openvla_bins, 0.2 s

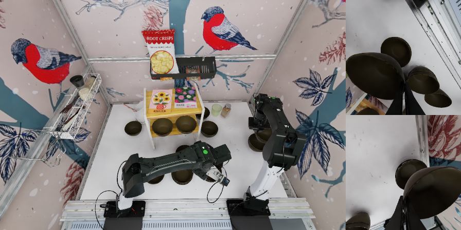R 486 95 876, 23 62 75, 93 9 -36, 4. L 153 262 723, 19 49 85, -61 74 -28, 3. Camera 897, -2 -64 -77

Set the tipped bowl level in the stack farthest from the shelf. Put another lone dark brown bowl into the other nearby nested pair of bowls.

127 135 131 124 128 129 0 130 140 138 126 126 135 0
